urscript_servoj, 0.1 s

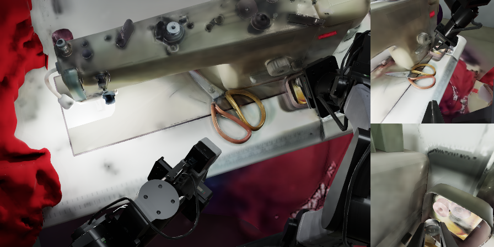R joints -35 91 45 -21 -23 49, 303 -378 33, 51 12 -85, -84 -13 -53, 20. L joints -67 79 40 15 -6 -3, 182 -127 163, 44 -79 -42, -87 -49 0, 0. Camera 19 -36 989, 27 -9 -96, -30 -95 0
servoj([-0.6184, 1.5805, 0.7782, -0.3737, -0.3947, 0.8633]) # right
rq_move(199) # right
servoj([-1.1739, 1.3790, 0.6947, 0.2596, -0.0963, -0.0571]) # left
rq_move(255) # left

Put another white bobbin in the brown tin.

servoj([-0.6176, 1.6070, 0.7487, -0.3265, -0.3942, 0.8657]) # right
rq_move(211) # right
